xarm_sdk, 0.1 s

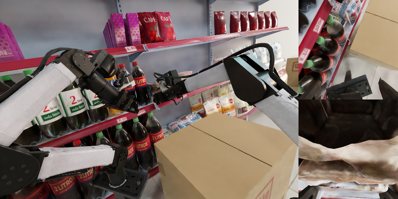R 429 227 593, 60 69 -40, 76 -64 3, 88. L 121 265 659, 55 -18 -82, -31 -95 0, 91. Camera -252 -8 827, 87 40 -30, 36 -92 -18
right.set_servo_cartesian([428.9, 226.9, 592.6, 175.6, -66.4, 53.9])
right.set_gripper_position(818)
left.set_servo_cartesian([120.5, 265.2, 659.0, -179.9, -35.1, -18.1])
left.set_gripper_position(845)

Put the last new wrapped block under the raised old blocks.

right.set_servo_cartesian([401.4, 207.9, 642.7, 179.6, -73.1, 49.5])
right.set_gripper_position(820)
left.set_servo_cartesian([120.5, 265.0, 658.8, -180.0, -35.1, -18.2])
left.set_gripper_position(850)
